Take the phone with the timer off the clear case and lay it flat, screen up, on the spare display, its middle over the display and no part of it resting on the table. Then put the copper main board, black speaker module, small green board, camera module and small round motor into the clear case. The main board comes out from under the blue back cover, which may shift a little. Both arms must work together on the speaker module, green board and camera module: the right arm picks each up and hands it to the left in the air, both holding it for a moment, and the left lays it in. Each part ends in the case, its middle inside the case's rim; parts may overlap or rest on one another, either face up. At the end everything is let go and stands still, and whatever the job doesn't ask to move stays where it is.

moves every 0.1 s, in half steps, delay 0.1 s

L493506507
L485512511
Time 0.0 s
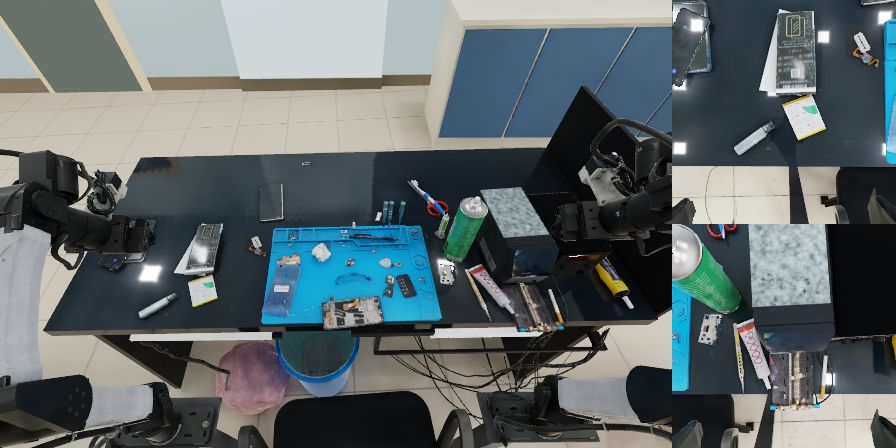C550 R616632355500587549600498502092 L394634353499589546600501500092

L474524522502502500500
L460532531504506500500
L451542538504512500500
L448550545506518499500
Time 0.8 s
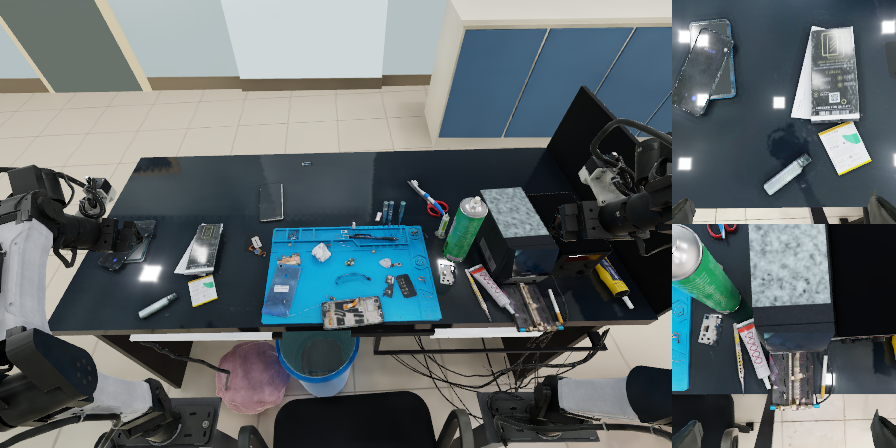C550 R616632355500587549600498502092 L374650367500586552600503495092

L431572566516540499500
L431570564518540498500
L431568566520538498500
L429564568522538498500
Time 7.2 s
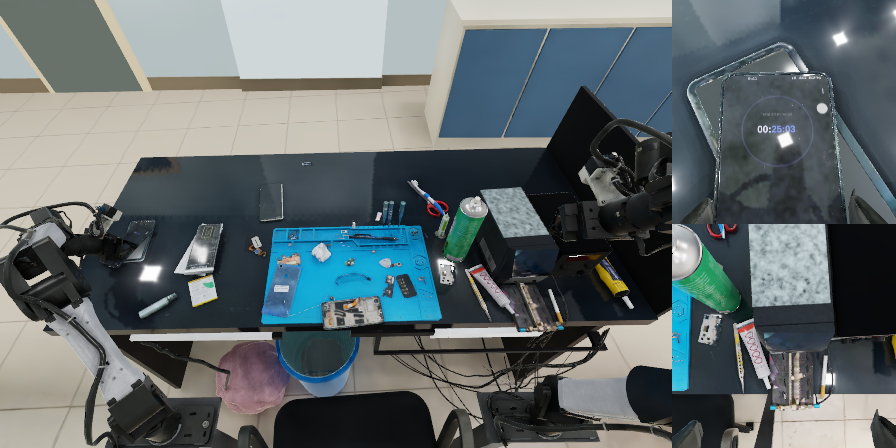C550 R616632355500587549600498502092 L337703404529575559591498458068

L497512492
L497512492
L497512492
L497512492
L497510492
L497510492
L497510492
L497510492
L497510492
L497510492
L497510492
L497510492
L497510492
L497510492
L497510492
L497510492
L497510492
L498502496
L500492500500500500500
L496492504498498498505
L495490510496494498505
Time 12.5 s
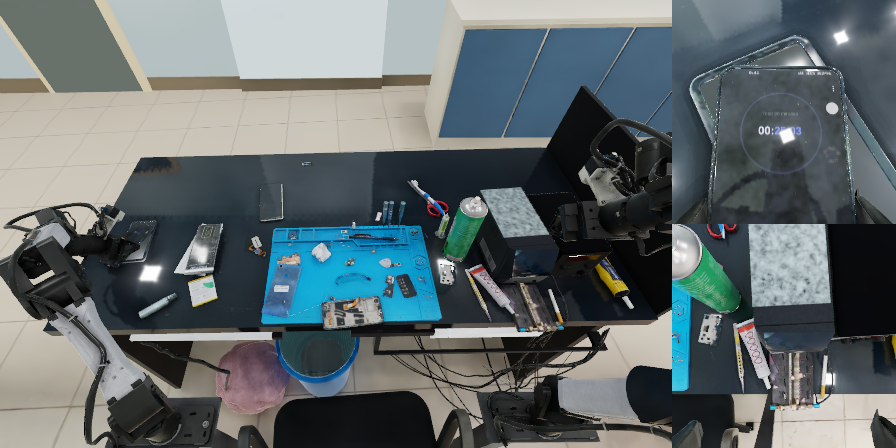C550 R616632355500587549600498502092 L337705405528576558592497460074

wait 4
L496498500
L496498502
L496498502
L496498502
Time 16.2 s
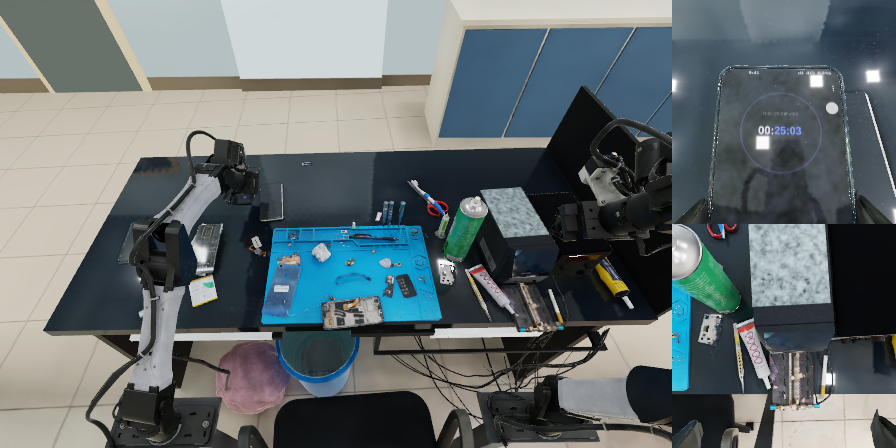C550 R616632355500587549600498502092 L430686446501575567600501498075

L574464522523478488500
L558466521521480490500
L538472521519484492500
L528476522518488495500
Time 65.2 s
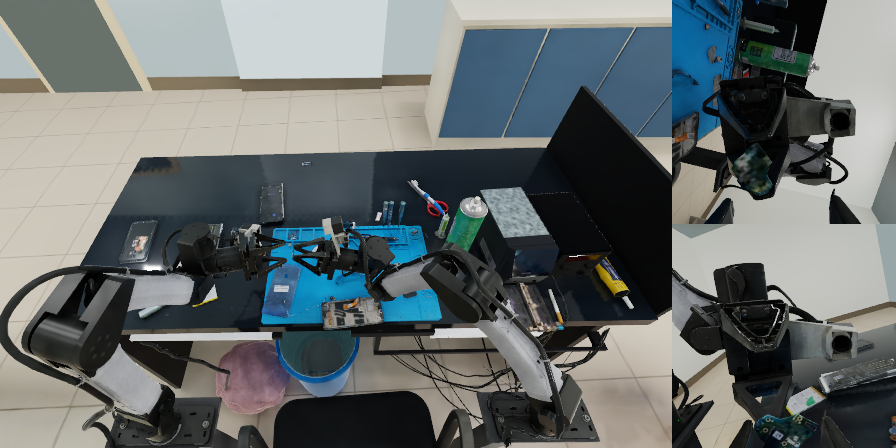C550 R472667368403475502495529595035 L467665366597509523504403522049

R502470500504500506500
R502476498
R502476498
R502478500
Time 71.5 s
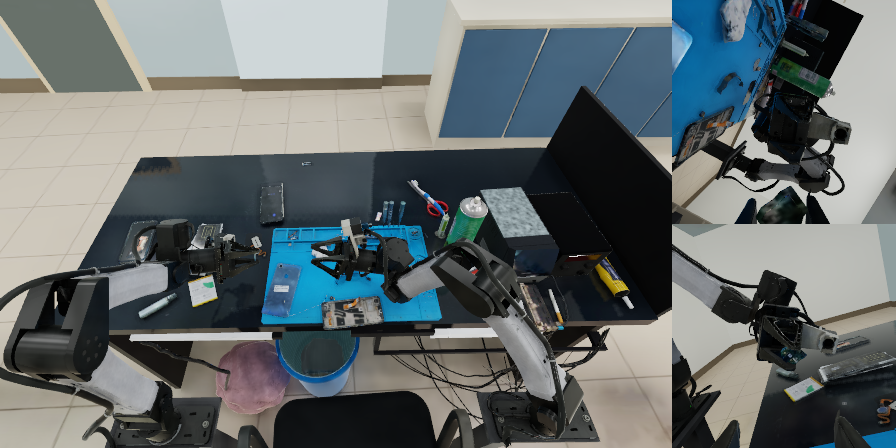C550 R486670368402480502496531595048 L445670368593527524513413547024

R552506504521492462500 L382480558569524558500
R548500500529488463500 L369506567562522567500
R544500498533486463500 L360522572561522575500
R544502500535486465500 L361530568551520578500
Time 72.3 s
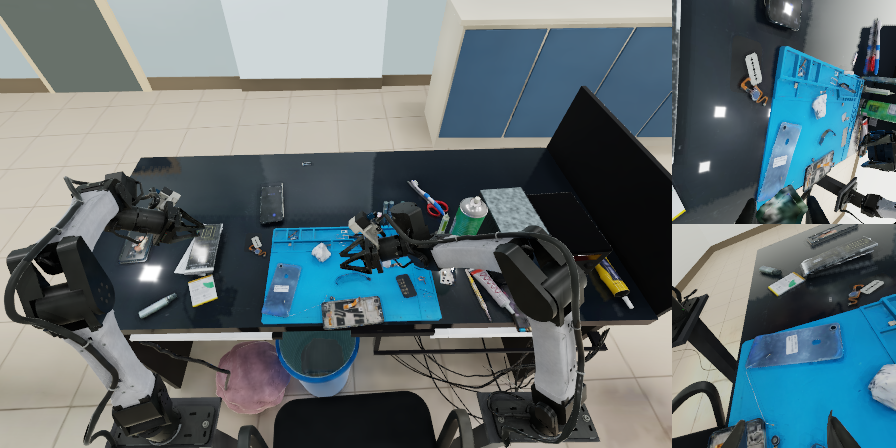C550 R502679368407534491503532595040 L405669389564570530570430514024

R533476533548484472500 L358538550508506572500
R533484539545484468500 L357536546506504572500
R536490541543486466500 L355534546504502572500
R534498543543486464500 L355534544502502570500
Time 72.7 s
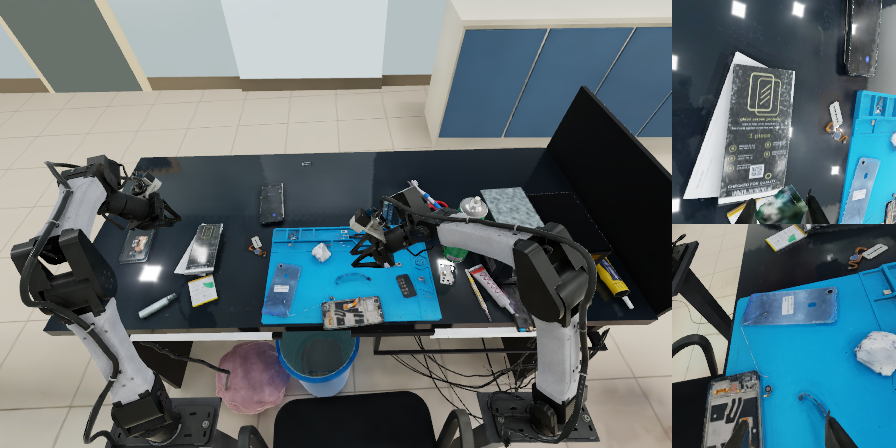C550 R509677369417554488500521598039 L385672399537586535590458510024

R538514543537486461495 L351532547502500572500
R540526543533488457495 L349532547504500572500
R540538545528488455495 L351530545503500564500
R544546542524490452500 L351528543501500556500
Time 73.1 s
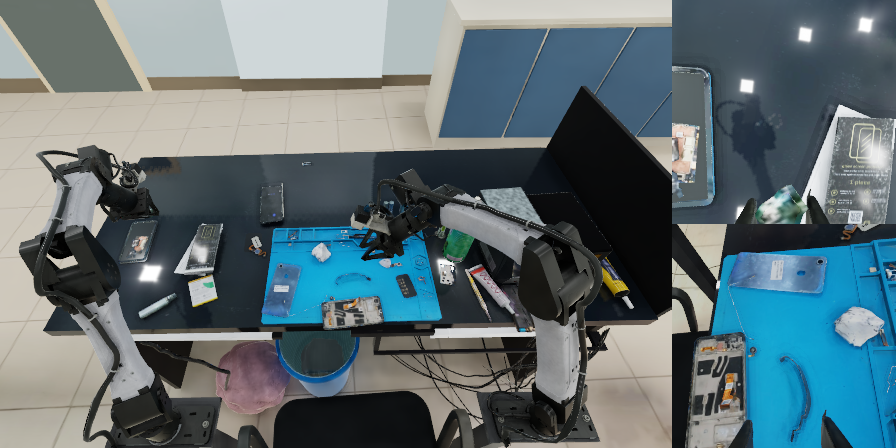C550 R516675372431572491497509600034 L364675410505591540599490509024

R544544542524490452500 L359540540502500542500
R544542542522490450500 L369550537501500530500
R543542539520488450500 L402568522497502516500
R543544539520488450500 L433580512493502509500
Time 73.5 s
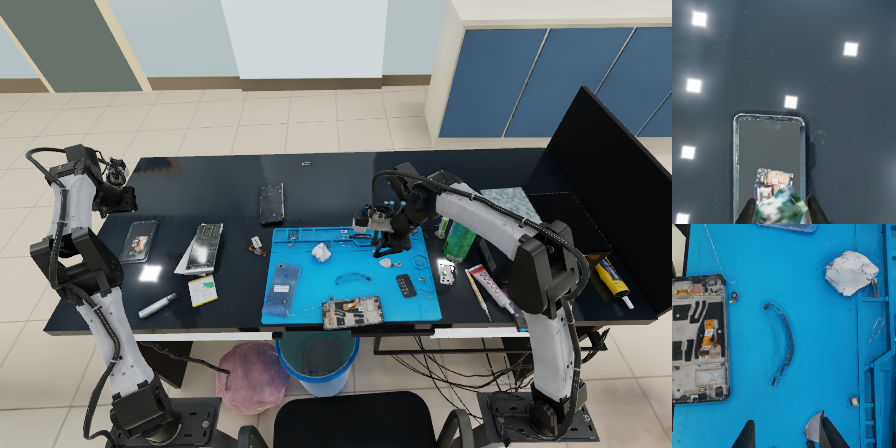C550 R524678376451587496495503600033 L343681418489589544599507510024

R543546537520488448500 L466578503490504503500
R541546533518488448500 L484568501490504501500
R541550529518488446500 L490556497490502499500
R543554529516488447500 L492550495492502499500
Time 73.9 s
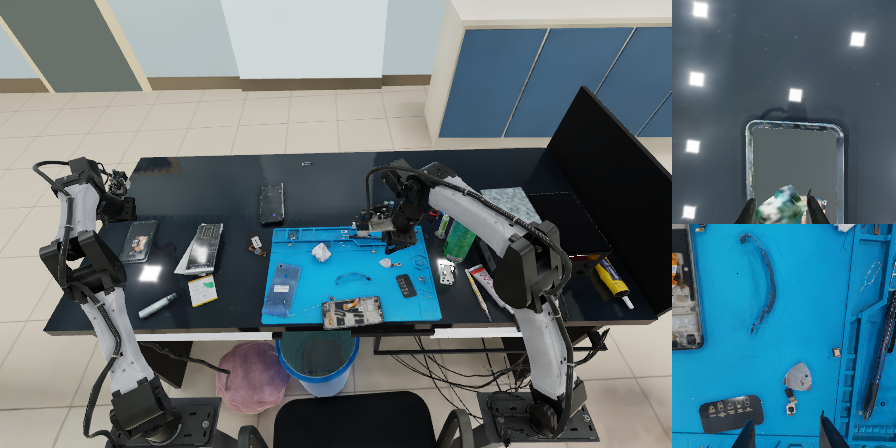C550 R531681380474597502491496600033 L340693419490591540599507509024

R545560528512490455500 L493550491490502499500
R545566530511490463500 L495550488490502499500
R538568523506492475500 L495552486490500497500
R531576515498494482500 L495550486490500497500
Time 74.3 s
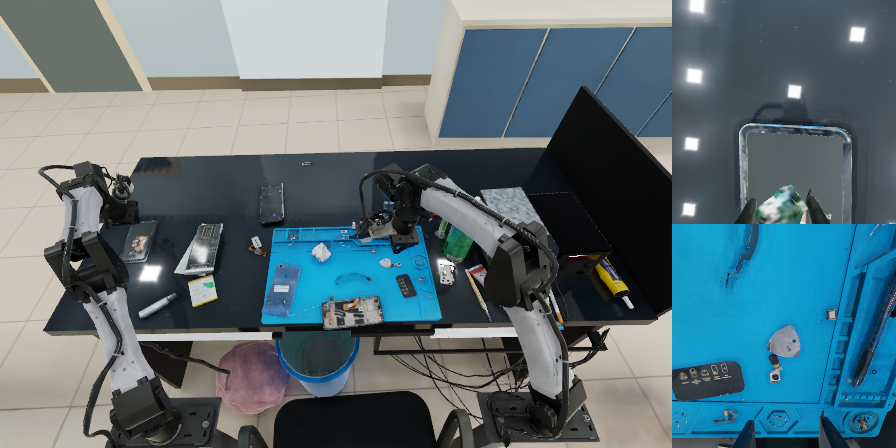C550 R537686383491599508487491599033 L340697419491592538599506509024

R523572506495494488500 L497548486490500497500
R514566505495496490500 L497546486490500499500
R514562503493498491500 L495538486492500499500
R512554503493498493500 L495534486492500499500
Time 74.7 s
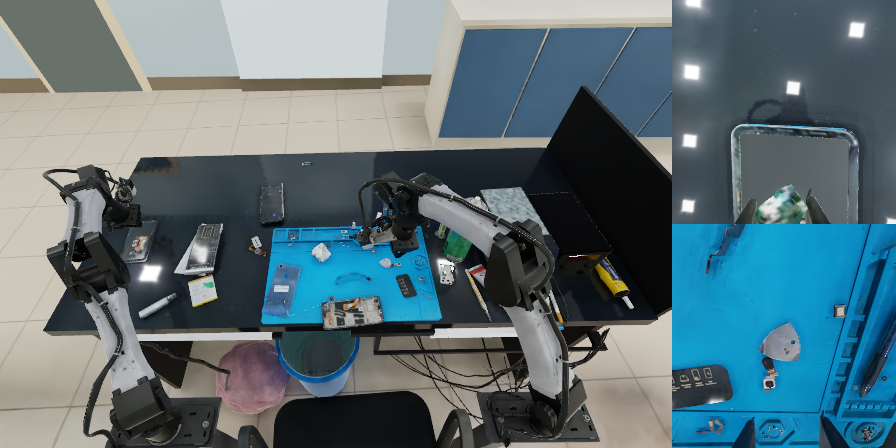C550 R538692384494599509485491598033 L340699419492593537599506509024

R510550501493498493500 L497534484490500499500
R512548499493498493500 L497534484492500499500
R510544499493498493500 L497532486492500499500
R510540499493498493500 L499530484492500499500
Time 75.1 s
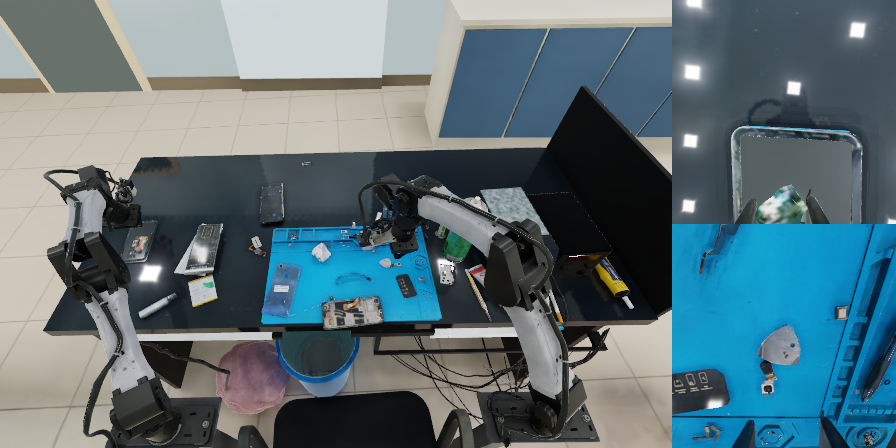C550 R538693384494599509485490598033 L340701419492593536599506509024

R510538501493498493500 L499524486492500499500
R510538501493498493500 L499524486492500499500
R508532501496498494500 L497516490
R506518501 L497510492
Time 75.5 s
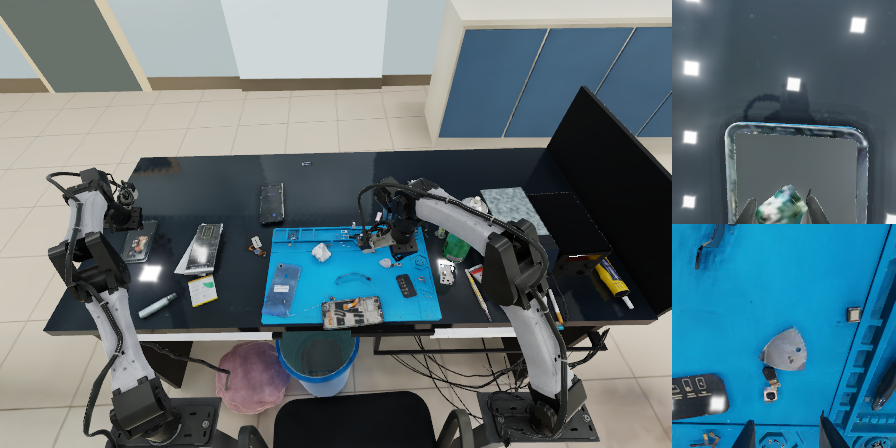C550 R539698384496600506484493599033 L340703417492594534599506508024

R502504502 L498506494
L499506494
L500504498
hold
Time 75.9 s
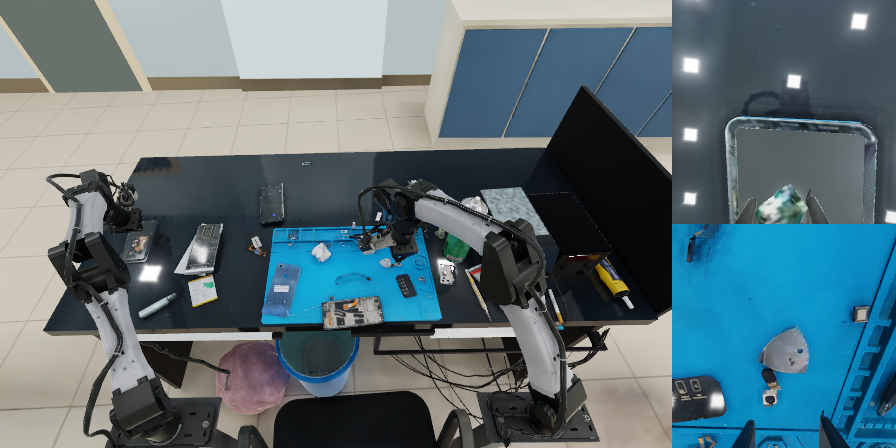C550 R539698384496600506484493598033 L340703417492594533599506508024

hold
hold
hold
hold
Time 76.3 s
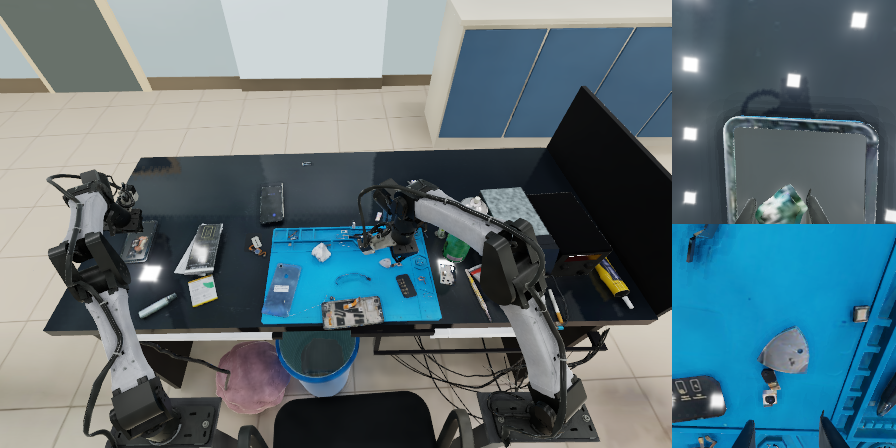C550 R539698384496600506484493598033 L340704416492594533600505508024

hold
R504516496496504498500 L500498502
R507532489494506499500 L500502502
R507542489492506497500 L500502502500500500514
R507542487490506495500 L500502500500500500512
R503530492492506497500 L498476504506500501506
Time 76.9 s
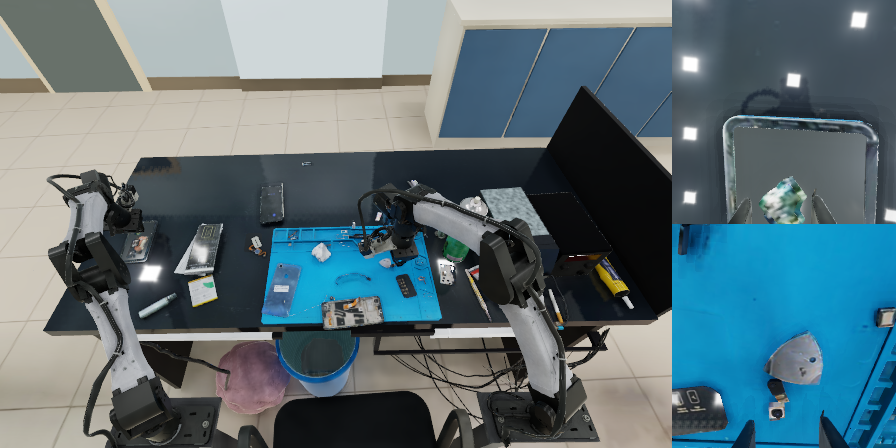C550 R540704383499600503484497599033 L340704416492594532600505508036

R501522494494506499500 L497450508510500503500
R500512496496504500500 L495424510515500507500
R500506496 L493400513519500508500
R500508496 L491384515521500510500
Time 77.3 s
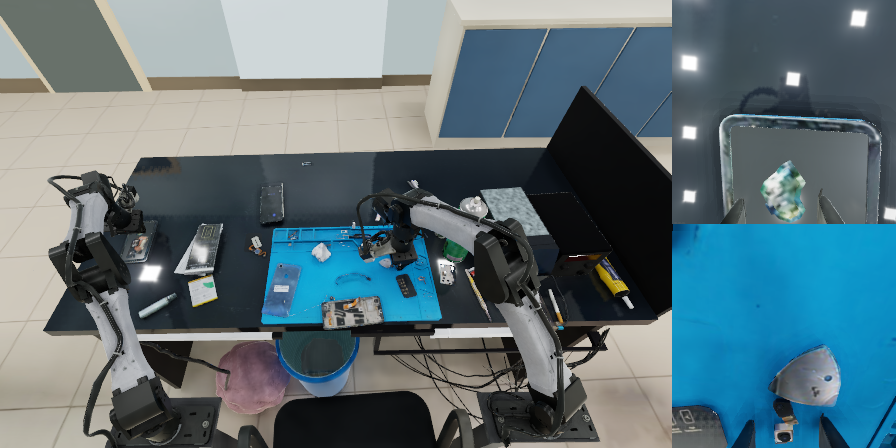C550 R541706382500600501485499599033 L340704416492594533599505508036

R500508496 L493390513519500510500
R500508496 L497400506517500509500
R500508496 L500404500515500509500
R500508496 L502406496515500507500
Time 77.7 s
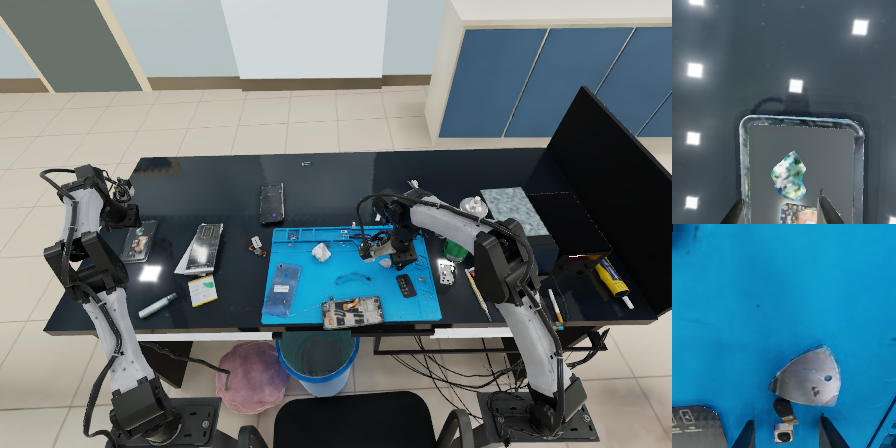C550 R541706382500600501485499599033 L340697417490593536599507509036

R500508496 L504412496513500507500
R500508496 L502424498512502505500
R500508496 L502432496510500505500
R500508496 L503436494508500503500
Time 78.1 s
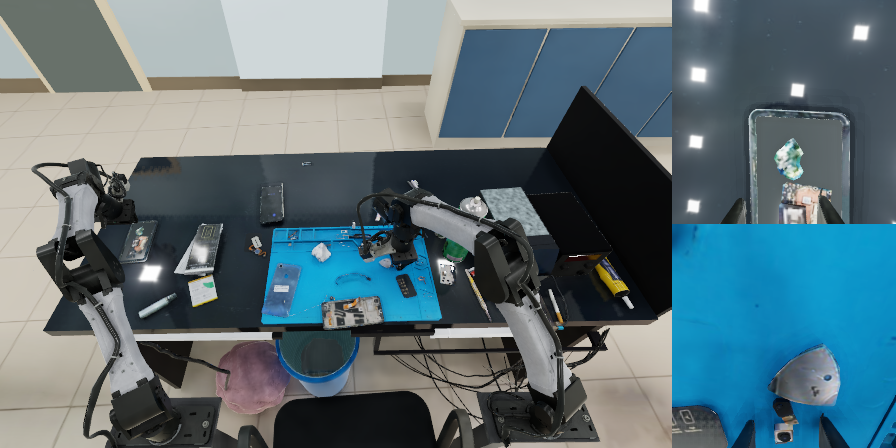C550 R541706382500600501486499599033 L340691416490592537599508509036

R499508494 L503432494510500505500
R500508496 L504430496510500505500
R500508496498502498495 L500432498510500505500
R499508494498502498495 L498438502512500505500
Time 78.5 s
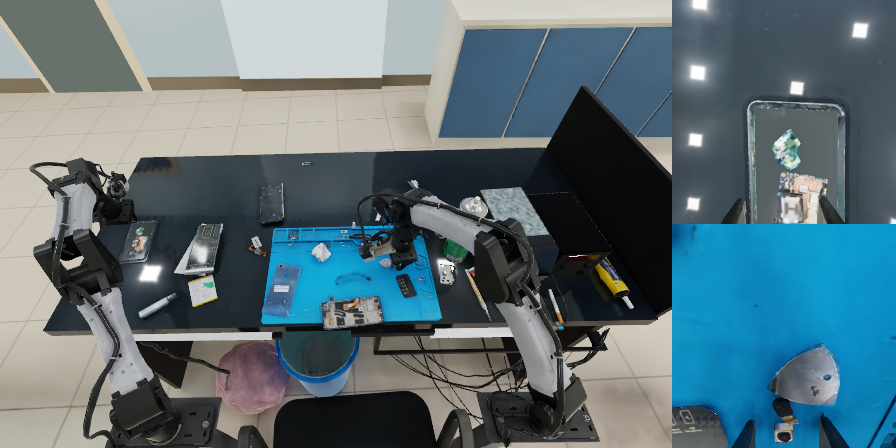C550 R541706382500600501486499599031 L341690414490592537599508509036

R500508496498502500495 L498442502510500505500
R500508498498500500495 L498442504510500505500
R500508498498500498495 L498442504512500505500
R500506498500500498495 L498446504510500505500
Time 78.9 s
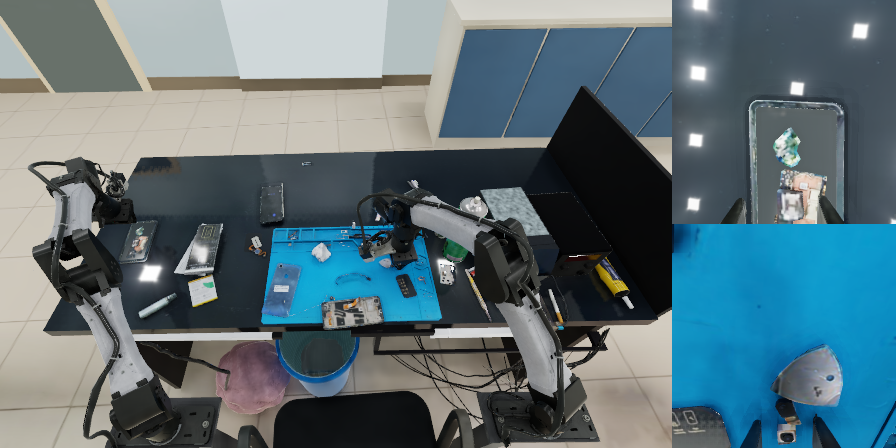C550 R541706382499600500487500599024 L341688414489592538599508509036

R500506498500500498495 L500460502508500503500
R500508498500500498495 L500488502
R500506498500500498495 L500508502
R500506498500500498495 L502516500
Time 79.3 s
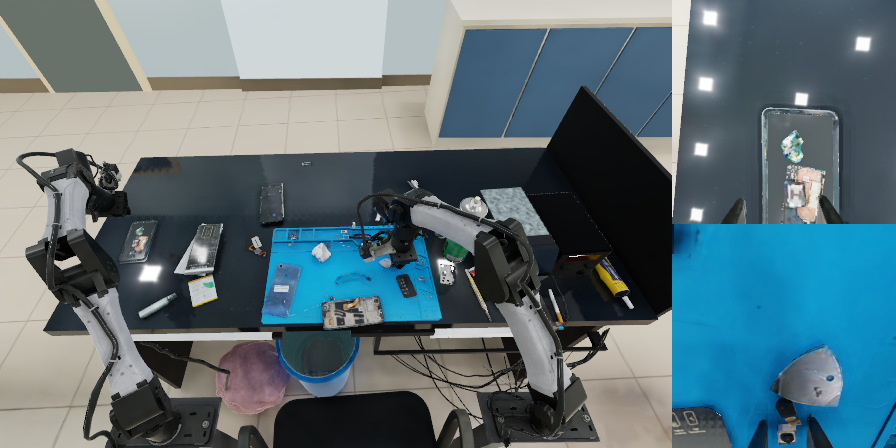C550 R541706382499600500487500599018 L340681415487590542599510509036

R502506498500500498495 L502516500
R500506500500498498495 L502516500
R502506498500498498495 L502512500
R502506500500498498495 L502510502
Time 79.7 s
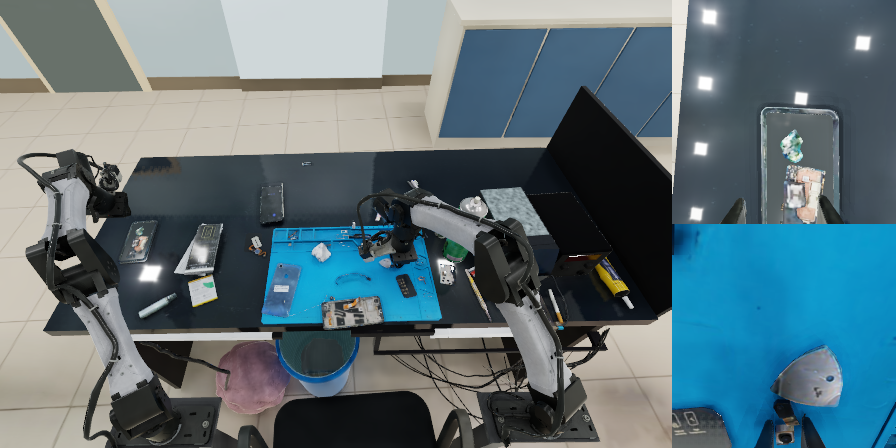C550 R541706382499600500487500599013 L340681415487590542599510509036

R502506500500498498495 L500510502
R502506500500498498495 L500508500
R502506498500498498508 L500508500
R502506500 L500508500
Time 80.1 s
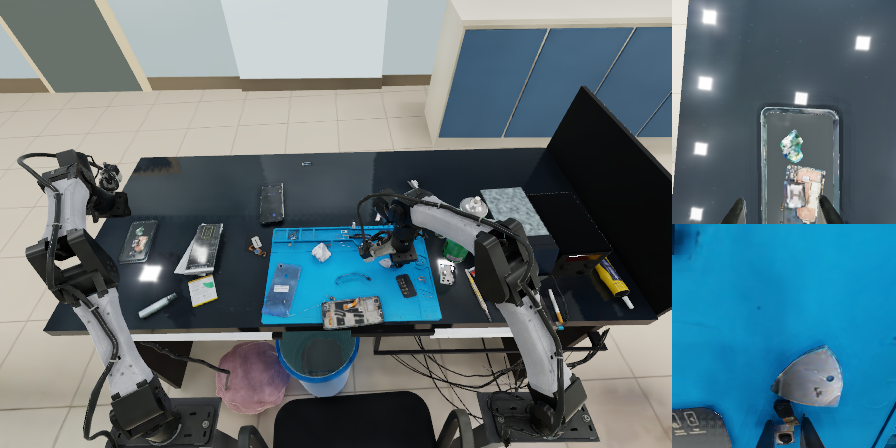C550 R541706382499600500487500599013 L340681414487590542599510509036

R502506498 L500508502
R502506498 L502508502
R502506498 L502508502
R502506498 L500506502
R502506498 L500506500
R502506498
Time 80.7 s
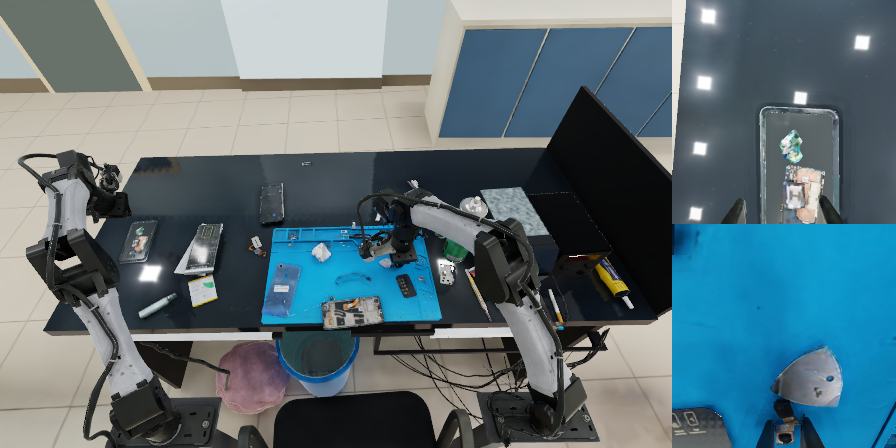C550 R541706382499600500487500599013 L341683414488590541599509509036

R502506498
R502506498 L500496500
R502506498 L500496500
R502506500
R502506498
R502506500 L500496500
R502506498
R502506498
R502506498
R500490502502498500500 L505488494
R497470506506498503500 L511478489
R495448510513498507500 L526462476
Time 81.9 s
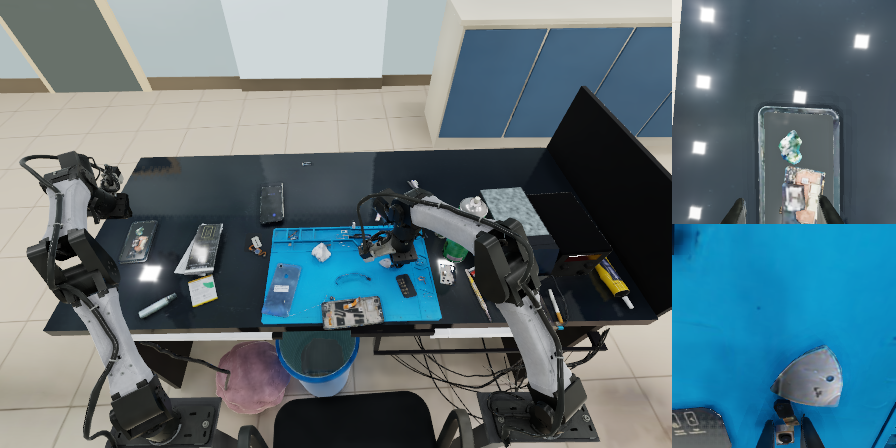C550 R541706382499600500487500599013 L341685414489591540599509509036

R491424513517500509500 L538434469504500500500
R491398515521500512500 L561412461507502493505
R489372517525498516500 L579406457509502489505
R487354509524498520500 L608424451508504473505
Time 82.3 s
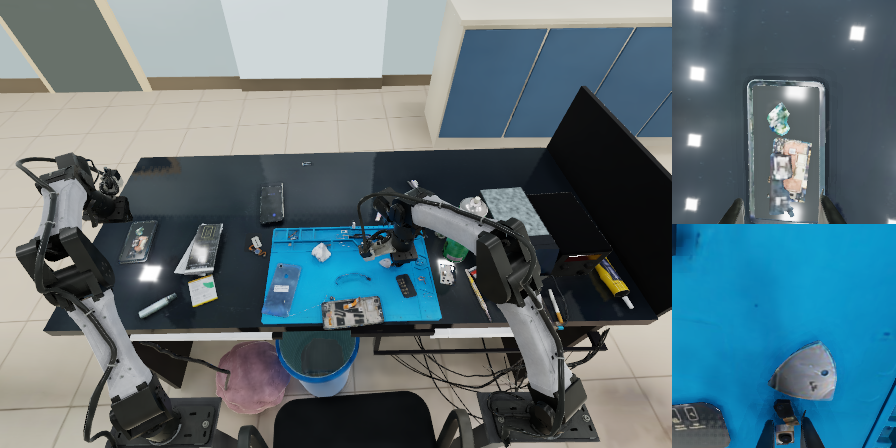C550 R540702383497600504487496599013 L346678406491592539599505509040

R488354499516498523500 L634442449507506459500
R469368491509498535500 L648458445504506448505
R445374491504496550500 L654464443503506442500
R429382486501496560500 L658464443505506439505
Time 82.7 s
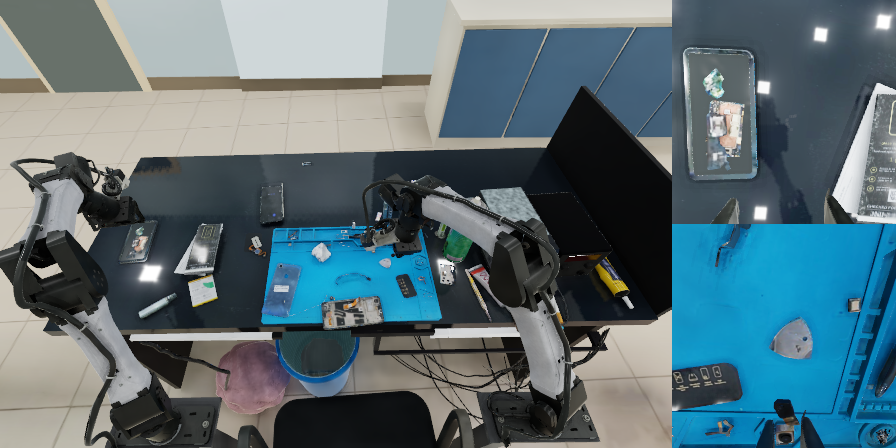C550 R538691381488599505488494599013 L365673397512591539598484507046

R418388483500494566500 L660462442505506437500
R412396481498496570500 L662458442507506435505
R417408471494494569500 L660458444507506435500
R419416465490494567500 L660458442507506435505
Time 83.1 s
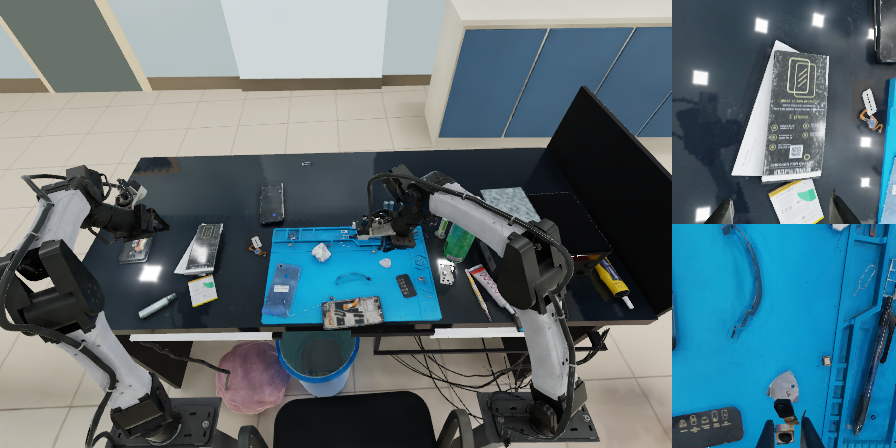C550 R526684381459591504489491599013 L387671387540583539589454505051

R421418463488494567500 L658458441504506433500
R421412463488494567500 L657458439502506434505
R420408459486492567500 L655458437500506432500
R420406457485492565500 L655458433498506432505
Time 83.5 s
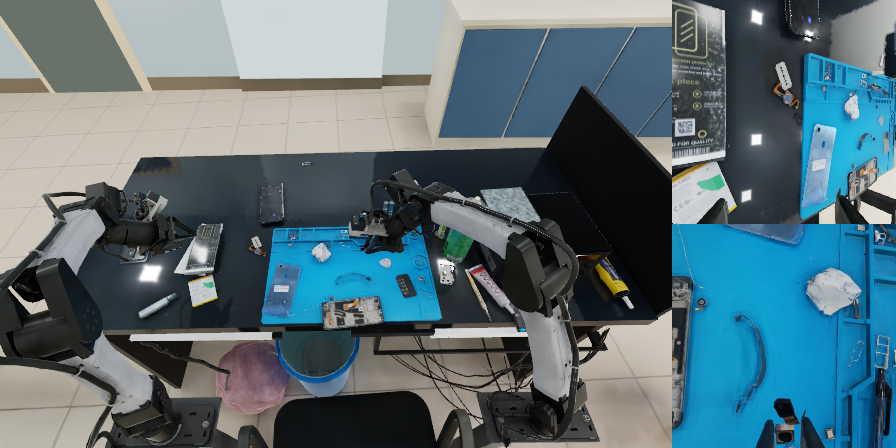C550 R514683380434575499491493599013 L409668378564565540571430501057

R422406454483490566500 L655458429496508430500
R424406452483490564500 L652458425492508430500
R423406446481488562500 L650462421486508429500
R423408440479486560500 L648470425476508430500
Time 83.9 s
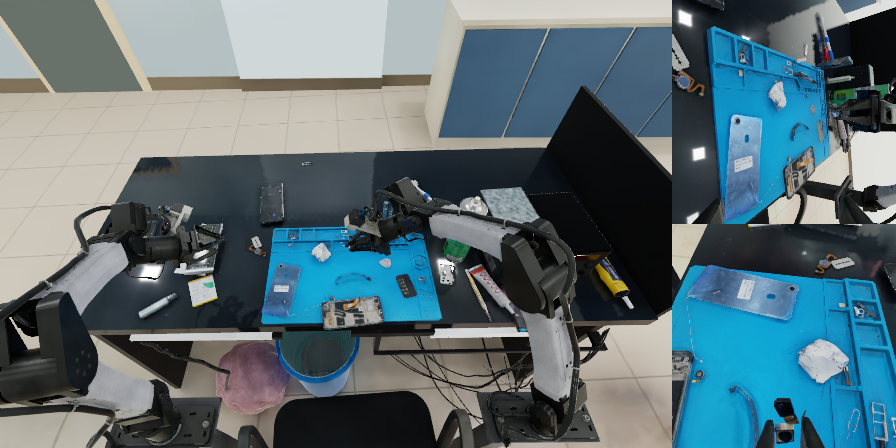C550 R503679379413550498493492599013 L432663371582538543548413487060

R425412438477484558500 L647482429464510433500
R427422440473484556500 L632500449453508446500
R429442442468484551500 L616516468448504458500
R431472446460482544500 L590526498454498476500
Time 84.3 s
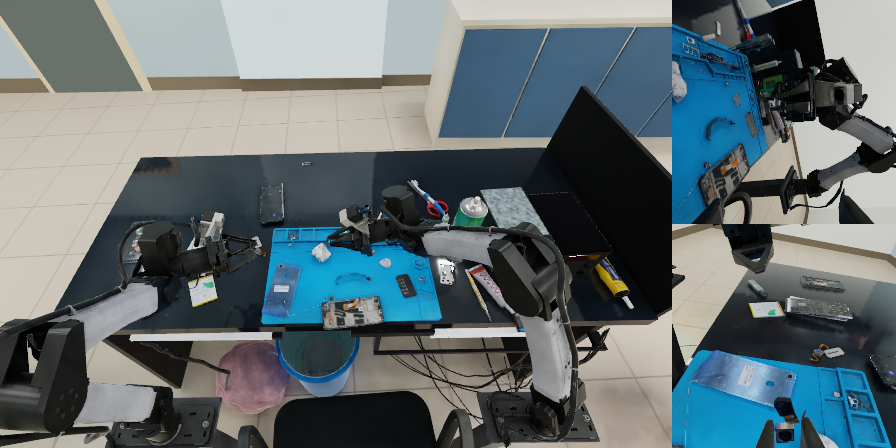C550 R490666375401514493491485598013 L456657363594511533518404481060

R432490452457482538500 L572536516459492487500
R434490459460486527500 L550528522473490494500
R435478467464488521500 L538512523486490497500
R438454479477492518500 L524502520492490499500
